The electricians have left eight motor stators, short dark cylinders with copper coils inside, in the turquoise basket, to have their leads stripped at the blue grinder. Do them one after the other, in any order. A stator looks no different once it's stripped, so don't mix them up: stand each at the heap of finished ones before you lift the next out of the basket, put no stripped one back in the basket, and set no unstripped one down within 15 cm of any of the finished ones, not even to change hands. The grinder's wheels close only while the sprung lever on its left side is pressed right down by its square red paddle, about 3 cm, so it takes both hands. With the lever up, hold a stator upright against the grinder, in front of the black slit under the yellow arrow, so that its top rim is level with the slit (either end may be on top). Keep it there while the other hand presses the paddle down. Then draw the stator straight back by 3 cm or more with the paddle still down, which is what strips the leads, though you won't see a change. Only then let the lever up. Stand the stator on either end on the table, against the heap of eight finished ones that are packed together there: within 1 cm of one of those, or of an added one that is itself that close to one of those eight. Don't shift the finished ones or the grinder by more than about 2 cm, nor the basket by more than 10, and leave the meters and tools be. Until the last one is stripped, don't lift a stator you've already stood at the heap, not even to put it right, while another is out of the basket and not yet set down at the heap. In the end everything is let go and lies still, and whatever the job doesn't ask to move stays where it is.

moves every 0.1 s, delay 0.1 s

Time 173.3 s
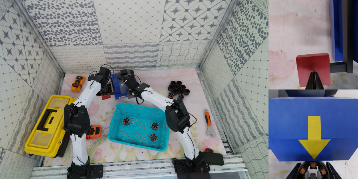C556 R491729400487584553597499525043 L443724396494596529598501518002

R501507500500499499490 L500510500
R501505500 L500521499
R501504499 L500530499
R501504499 L501533500
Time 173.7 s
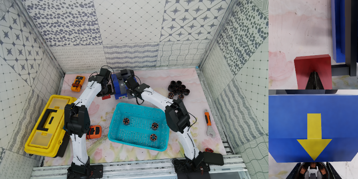C556 R491730400487584553597499525043 L443727396494596529598501518002

R501504499 L501534500
R501504499 L501527500
R501504499 L501527499
R501503499 L501528498
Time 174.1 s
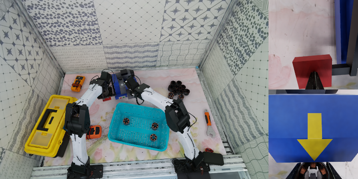C556 R491731400487584553597499525043 L443733397493595530598501518002

R501502499 L501530498
L501528497497501499500
L501531497496501499500
L501534497496501500500
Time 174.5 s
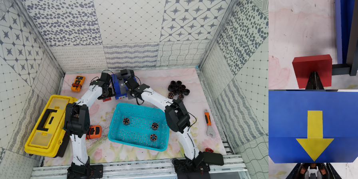C556 R491731400487584553597498526043 L443735397494595532598501518002

L501537497496500500500
L501539497496500500500
L501542497495501499500
L501544497495501499500
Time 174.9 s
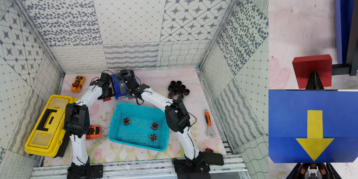C556 R491731400487584553597498526043 L443735397494594533598500518002

L501543497495501499500
L501543497495501500500
L501543497494500500500
L501543497494500500500
